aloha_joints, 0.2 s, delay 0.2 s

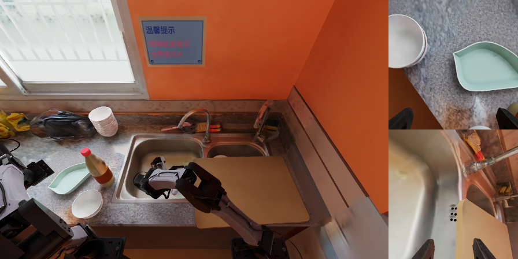R joints 64 142 104 -63 66 41, 324 7 43, 78 -48 -40, 6 -58 81, 42. L joints 50 69 61 -52 0 -4, 187 542 191, 30 39 -87, 81 -59 2, 90. Camera -124 -66 818, 68 0 -73, 0 -100 0
[0.872, 1.202, 1.068, -0.909, -0.001, -0.065, 0.98, 1.116, 2.482, 1.817, -1.102, 1.155, 0.711, 0.46]

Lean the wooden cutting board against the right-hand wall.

[0.872, 1.202, 1.068, -0.909, -0.001, -0.065, 0.98, 1.106, 2.473, 1.799, -1.137, 1.198, 0.718, 0.45]
